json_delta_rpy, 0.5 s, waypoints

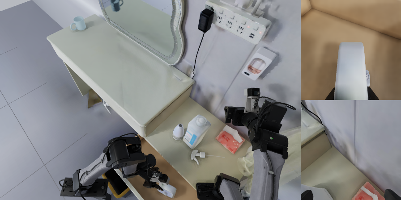R 275 -350 299, 81 3 -58, 1 -100 -3, 92. L 33 -58 -90, -38 -73 -56, -91 39 12, 33. Camera -117 -2 932, 56 2 -83, 3 -100 0

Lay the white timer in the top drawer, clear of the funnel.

{"right": {"rotation": {"roll": 0.0, "pitch": -0.1, "yaw": 0.0}}, "left": {"position": {"x": 1.6, "y": -0.3, "z": -1.3}, "rotation": {"roll": 0.4, "pitch": -0.4, "yaw": 0.1}, "grip": 0.78}}
